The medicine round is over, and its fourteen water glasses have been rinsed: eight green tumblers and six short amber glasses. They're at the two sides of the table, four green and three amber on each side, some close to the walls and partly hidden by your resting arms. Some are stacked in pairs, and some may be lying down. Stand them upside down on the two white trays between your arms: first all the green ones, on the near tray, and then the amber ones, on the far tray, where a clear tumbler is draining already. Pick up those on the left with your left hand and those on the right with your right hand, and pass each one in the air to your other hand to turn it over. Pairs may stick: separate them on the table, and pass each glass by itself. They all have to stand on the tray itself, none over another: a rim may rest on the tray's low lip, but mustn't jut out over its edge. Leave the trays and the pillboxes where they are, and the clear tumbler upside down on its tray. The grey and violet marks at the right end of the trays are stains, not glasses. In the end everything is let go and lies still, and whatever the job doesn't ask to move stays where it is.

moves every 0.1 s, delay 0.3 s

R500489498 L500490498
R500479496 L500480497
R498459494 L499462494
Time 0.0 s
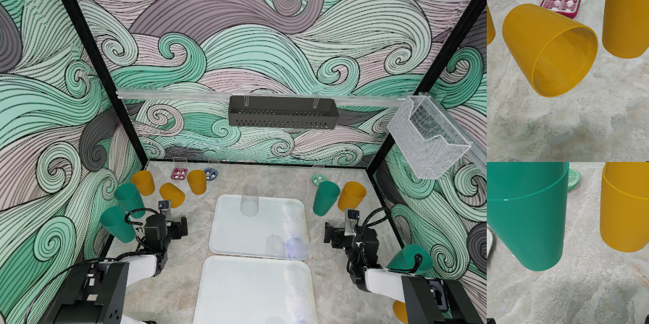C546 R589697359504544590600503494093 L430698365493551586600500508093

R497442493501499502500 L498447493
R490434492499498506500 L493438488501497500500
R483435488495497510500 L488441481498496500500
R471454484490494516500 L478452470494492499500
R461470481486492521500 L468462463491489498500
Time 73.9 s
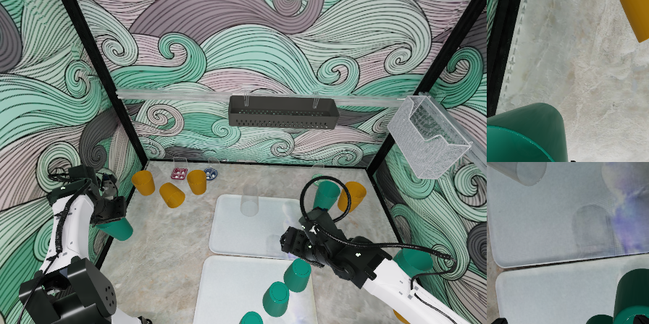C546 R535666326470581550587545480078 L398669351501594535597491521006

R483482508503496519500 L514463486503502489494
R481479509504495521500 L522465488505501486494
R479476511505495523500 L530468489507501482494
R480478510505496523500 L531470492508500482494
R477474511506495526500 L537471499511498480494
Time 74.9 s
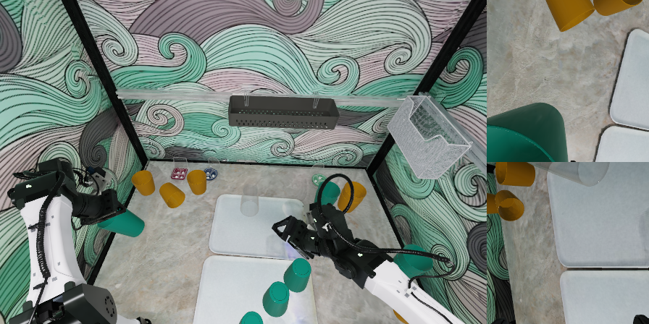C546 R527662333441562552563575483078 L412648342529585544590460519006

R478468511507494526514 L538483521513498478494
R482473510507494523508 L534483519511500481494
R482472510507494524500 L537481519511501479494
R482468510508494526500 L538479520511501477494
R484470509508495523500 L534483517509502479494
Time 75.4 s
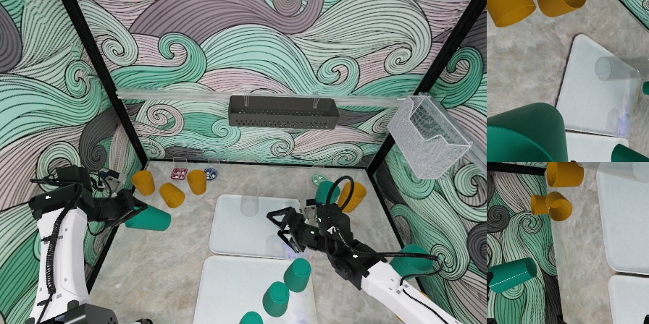C546 R521657337426541554541590487091 L428647345547571552576437517006

R486469508508495522500 L537480517509504478494
R486467507509495523500 L538477519509505477494
R489469505509495519500 L534480516508505480494
R491473503508495517500 L537478515507507478494
R492474501508495515500 L538476516507508477494
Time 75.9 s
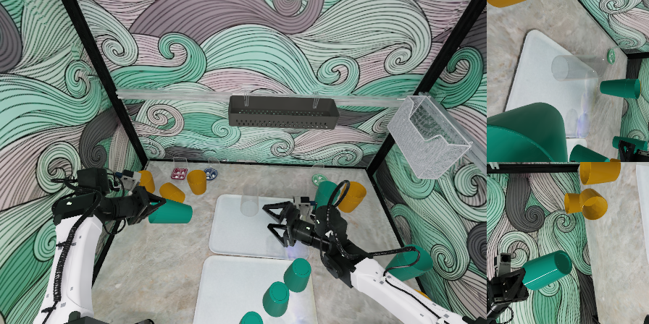C546 R516653342419523554520597489092 L441645349562557554560421513006

R494477499508495512500 L532477513507508480494
R496483497507495508500 L535477513506510479494
R498485495507495505500 L537475515506511477494
R498487495506495504500 L531479512506510482494
R498490495506496503500 L534480512504513481494
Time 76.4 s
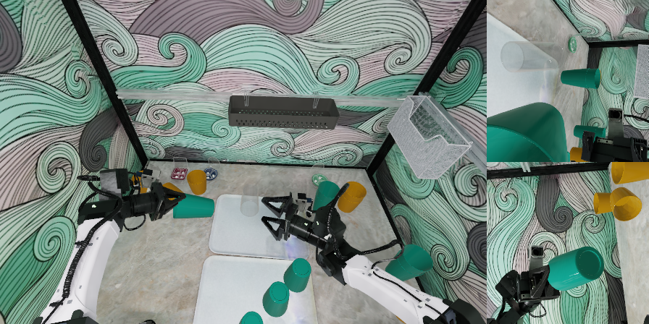C546 R513649345417509555505600492092 L455643353576540550541410510006

R499490495505496503500 L534480513503513480494
R499491495505496503500 L528485511503512483494
R500492496505496502500 L529487505502511486494
R499492495505496502500 L525484503504509488494
R499492495505496502500 L525484501504508490494
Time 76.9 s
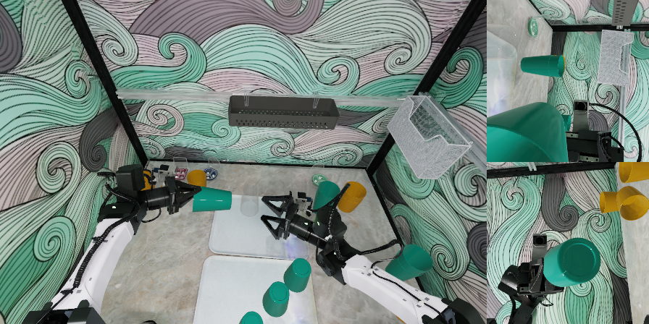C546 R513648345416506554503600493092 L468640356588523542522403507006

R499492495505496502500 L524487500504508491494
R499492496505496502500 L518490502503506492494
R499492496505496502500 L514492501503505494494
R499493496505496502500 L511494501503504496494
R499493496504497502500 L510494500503503497494
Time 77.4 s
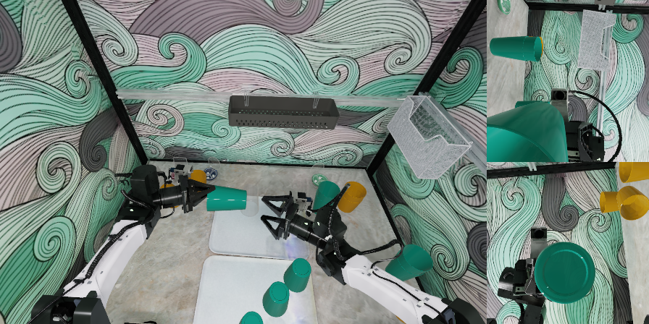C546 R513647345416506554502600493092 L478637355593512534510401506006

R499494496504497501500 L510495499503503498494
R499495497504497501500 L509497499503502498494
R499495497504497501500 L508497500503501498494
R499495497504497501500 L505497502503500499494
R499495497504497501500 L502495503504500499494
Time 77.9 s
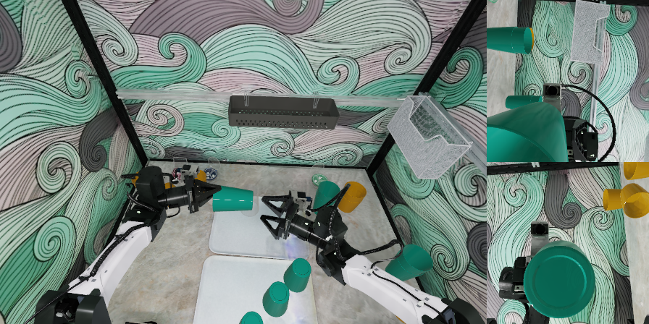C546 R513647345415505553502600494092 L483636354595508530507400506006

R499495497504498501500 L500494503504500499494
R500497498503498501500 L500493503504500499494
R500498499 L500494502504500499494
L500494502504500499494
L500494502504501499494
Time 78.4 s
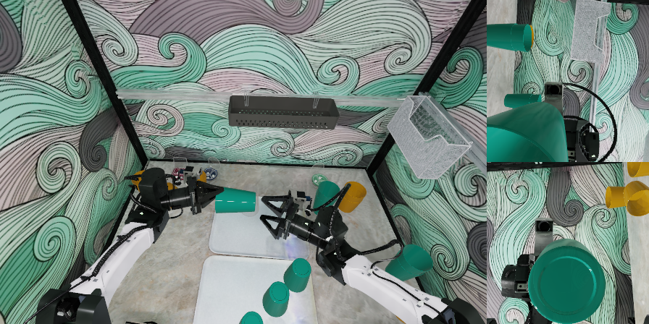C546 R512646344415503552501600496092 L484637354595508530506400507006

L500494502504501499494
L500494502504501499494
L500494502504501499494
L500494502504501499495
L501495502504501499495
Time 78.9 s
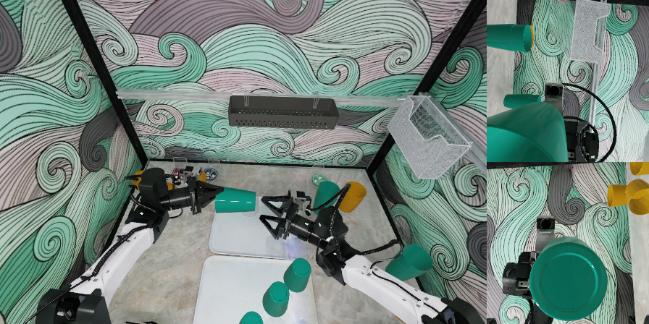C546 R512645344414502551501600496092 L484637354595508530506400508006

L500496502504501500494
L500497501
L500499501
hold
hold
